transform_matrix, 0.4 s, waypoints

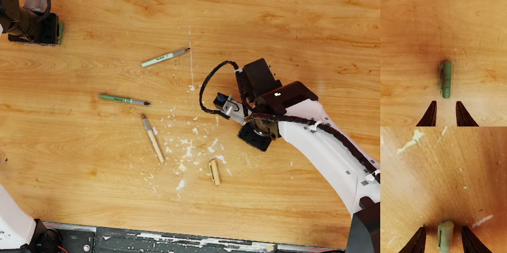R 299 -142 13, 0 -1 -100, 90 -43 0, 45. L 480 363 46, 27 0 -96, 1 -100 0, 26. Camera 157 -4 754, 18 2 -98, 9 -100 0
right matrix: 0.433 0.902 0.001 0.299 0.902 -0.433 -0.007 -0.142 -0.006 0.004 -1.000 0.013; gripper: 0.045
left matrix: 0.962 0.011 0.273 0.480 0.011 -1.000 -0.001 0.363 0.273 0.004 -0.962 0.046; gripper: 0.026

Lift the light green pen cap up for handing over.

right gripper: 0.000
left matrix: 0.959 0.011 0.283 0.482 0.011 -1.000 0.000 0.362 0.283 0.003 -0.959 0.057; gripper: 0.062
